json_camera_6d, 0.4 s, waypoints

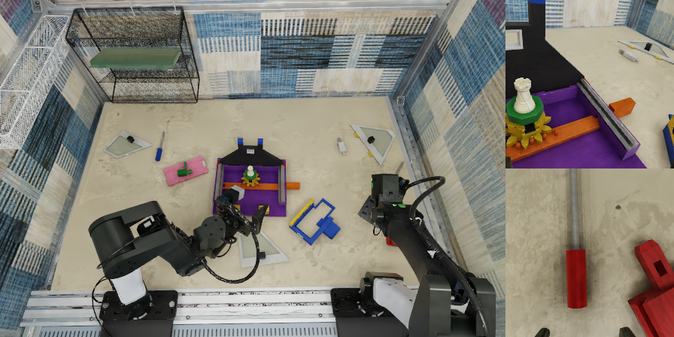R 371 135 889, 32 12 94, 79 51 -34, 41. L -6 92 868, 58 -61 55, 82 38 -44, 92. Camera 898, -2 -51 -86
{"right": {"position": [0.371, 0.135, 0.889], "rotation": [0.518, -0.853, -0.066, 0.792, 0.507, -0.339], "gripper": 0.041}, "left": {"position": [-0.006, 0.092, 0.868], "rotation": [-0.062, -0.701, -0.711, 0.815, 0.375, -0.441], "gripper": 0.092}}

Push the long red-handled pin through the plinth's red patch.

{"right": {"position": [0.384, 0.133, 0.940], "rotation": [0.504, -0.860, -0.077, 0.809, 0.501, -0.308], "gripper": 0.042}, "left": {"position": [-0.006, 0.092, 0.868], "rotation": [-0.062, -0.701, -0.711, 0.815, 0.375, -0.441], "gripper": 0.092}}
